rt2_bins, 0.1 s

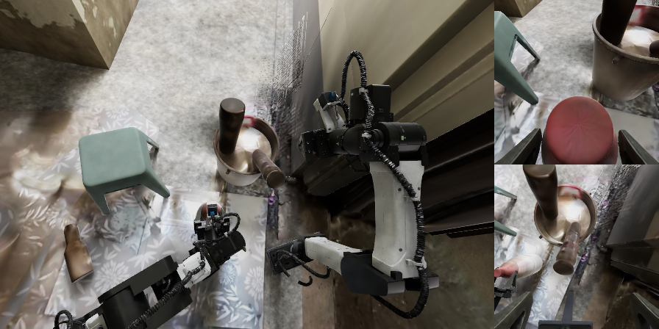R 272 -347 644, 46 -1 -89, 0 -100 1, 94. L 224 -49 317, 85 -15 -50, -18 -98 -1, 73. Camera 82 -6 1149, 31 -25 -91, -31 -94 15

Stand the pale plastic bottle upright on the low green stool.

0 128 128 128 128 128 128 0 128 128 128 128 128 128 168
